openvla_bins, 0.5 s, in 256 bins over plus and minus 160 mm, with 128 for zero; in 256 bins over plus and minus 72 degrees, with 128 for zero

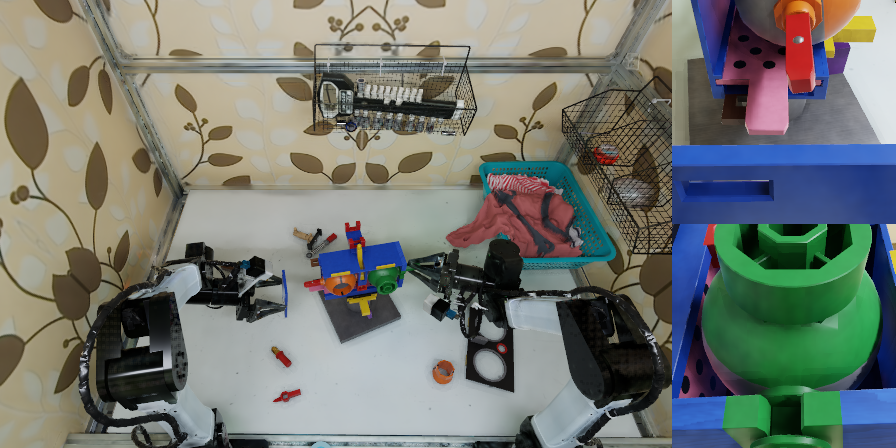R 172 95 863, -94 -18 29, -6 -75 -66, 16. L -126 156 862, 91 12 39, 17 75 -64, 62. Camera 893, -2 -63 -78

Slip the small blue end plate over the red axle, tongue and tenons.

128 128 128 128 128 128 36 140 127 130 127 128 128 56
